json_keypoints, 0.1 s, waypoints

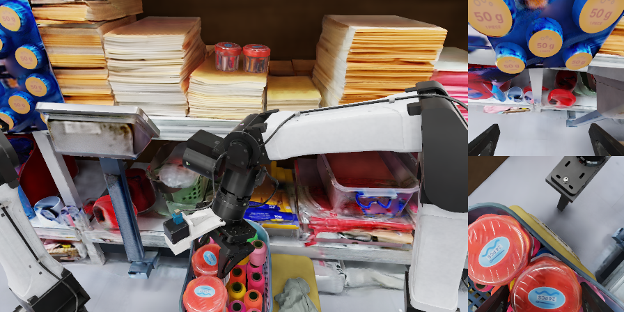R 81 60 -122, -29 32 -90, 75 66 -1, 74. L 278 577 40, 83 -4 -56, -1 -100 6, 95. Camera -246 -4 305, 84 5 -53, 5 -100 -2
{"right": {"points": [115.9, 21.1, -13.9, 45.5, 28.9, -121.6, 116.4, 90.8, -122.3]}, "left": {"points": [178.3, 581.5, 106.8, 277.3, 519.5, 43.3, 278.4, 633.9, 36.6]}}

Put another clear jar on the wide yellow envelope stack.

{"right": {"points": [117.0, 22.6, -12.8, 53.4, 35.6, -120.7, 110.9, 85.7, -121.6]}, "left": {"points": [178.3, 581.5, 106.9, 277.3, 519.4, 43.4, 278.4, 633.8, 36.7]}}
